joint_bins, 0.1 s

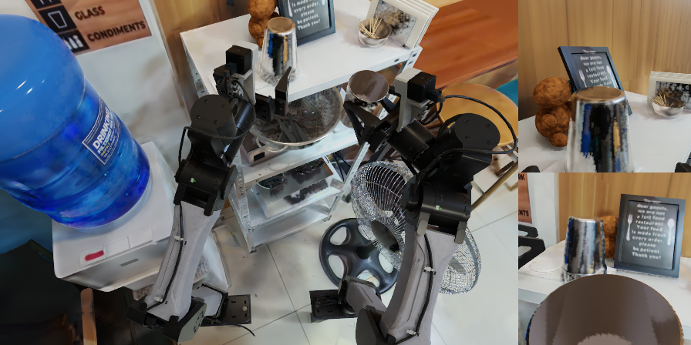R joints -19 65 98 -26 -52 0, 291 -153 59, 83 56 8, 55 -83 7, 63. L joints -24 78 107 -19 5 -3, 356 22 84, 87 -47 17, -48 -88 2, 89. Camera -83 47 458, 50 0 -87, -5 -100 -2

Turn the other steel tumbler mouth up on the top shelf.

127 130 131 126 128 130 60 128 130 129 128 129 128 249
